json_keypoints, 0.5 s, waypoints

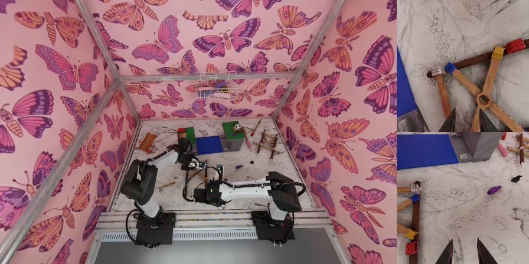R 177 -49 116, 74 -27 -62, -20 -96 18, 28. L 274 93 66, 3 -52 -85, -91 33 -24, 26. Camera -121 73 886, 64 0 -77, -2 -100 -1
{"right": {"points": [88.4, -17.0, 190.3, 181.5, -26.3, 111.4, 171.9, -72.1, 119.8]}, "left": {"points": [270.8, 155.6, 168.5, 253.6, 100.4, 60.9, 295.2, 85.1, 71.8]}}

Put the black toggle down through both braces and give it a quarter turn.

{"right": {"points": [209.1, -120.8, 251.6, 227.3, -156.6, 136.0, 219.3, -199.3, 158.2]}, "left": {"points": [281.7, 132.3, 149.1, 270.2, 39.0, 70.1, 319.0, 32.5, 88.0]}}
